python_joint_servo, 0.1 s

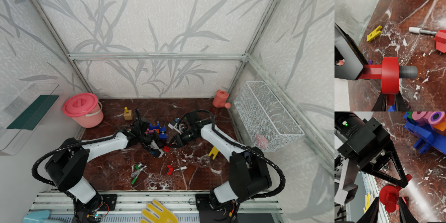R joints 19 91 63 -49 -53 -13, 248 -77 147, -13 80 -58, 57 -42 -71, 29. L joints -38 101 59 -7 44 96, 262 -44 108, -4 -84 -55, -52 49 -70, 10. Camera -53 -57 797, 64 0 -77, 0 -100 0
right.servo_j([0.331, 1.591, 1.094, -0.850, -0.924, -0.233])
right.gripper.move(0.029)
left.servo_j([-0.664, 1.758, 1.025, -0.129, 0.760, 1.668])
left.gripper.move(0.010)

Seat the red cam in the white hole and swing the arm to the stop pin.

right.servo_j([0.331, 1.584, 1.085, -0.843, -0.918, -0.230])
left.gripper.move(0.000)
